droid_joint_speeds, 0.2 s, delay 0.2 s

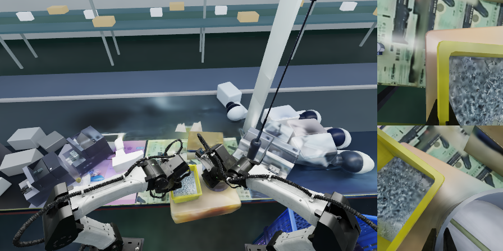R joints 45 81 63 -37 -2 0, 254 -45 159, 37 42 -83, 72 -69 -3, 8. L joints -52 81 63 -55 -16 -63, 220 100 138, 39 -5 -92, 20 -97 14, 4. Camera -129 -4 849, 70 5 -71, 5 -100 -2

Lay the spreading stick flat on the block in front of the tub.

[0.00, 0.00, 0.00, 0.00, 0.00, -0.01, 0.73, 0.00, 0.00, -0.01, 0.01, 0.01, 0.01, 0.73]
